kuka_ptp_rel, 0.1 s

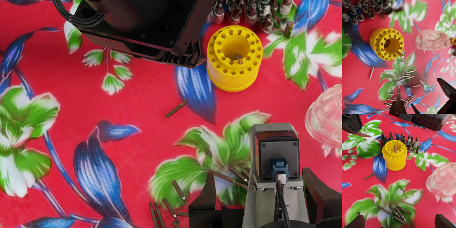R joints 59 97 36 29 3 2, 229 52 66, 48 70 -53, 82 -57 0, 78. L joints -24 70 49 -44 13 -53, 240 166 115, 28 -36 -89, 39 -81 45, 3. Camera 43 -74 833, 20 27 -94, 80 -60 0

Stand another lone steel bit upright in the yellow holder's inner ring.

R: GRIP(77.2)
L: PTP_REL {A1 1.37, A2 1.80, A3 1.29, A4 -0.89, A5 2.00, A6 -2.13}
L: GRIP(0.0)
